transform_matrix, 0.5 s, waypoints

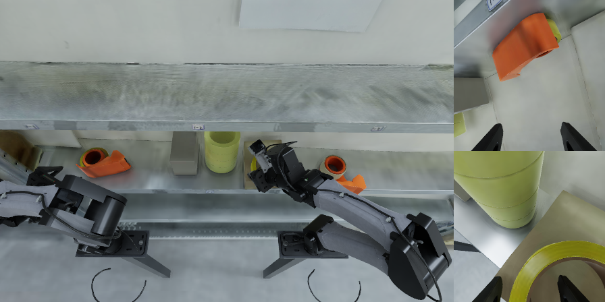R 216 -137 100, 54 41 -74, 61 -79 0, 57. L 157 421 167, 80 -17 -58, 42 85 32, 60. Camera -165 -22 869, 51 -2 -86, 0 -100 2
right matrix: 0.584 0.608 0.538 0.216 0.449 -0.794 0.411 -0.137 0.677 0.002 -0.736 0.100; gripper: 0.057
left matrix: -0.435 0.415 0.799 0.157 0.494 0.852 -0.173 0.421 -0.752 0.319 -0.576 0.167; gripper: 0.060

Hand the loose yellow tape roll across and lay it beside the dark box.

right matrix: 0.588 0.608 0.533 0.219 0.453 -0.794 0.406 -0.134 0.670 0.003 -0.742 0.103
left matrix: -0.384 0.432 0.816 0.167 0.545 0.820 -0.177 0.405 -0.746 0.377 -0.550 0.171
